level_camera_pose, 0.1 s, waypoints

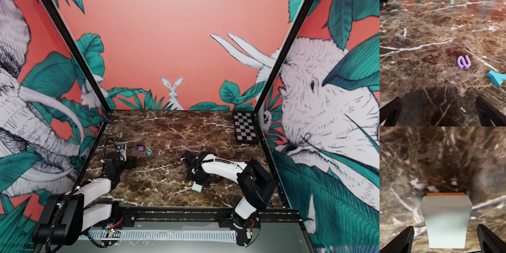R 54 838 299, 0 100 -1, 95 0 -32, 77. L -358 818 440, -3 57 82, 100 5 1, 96. Camera 874, 1 77 64, 100 -1 0
R513709325500600499595500468077 L411705360497557582600505501096

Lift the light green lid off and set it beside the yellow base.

R514711325500600500595500469077
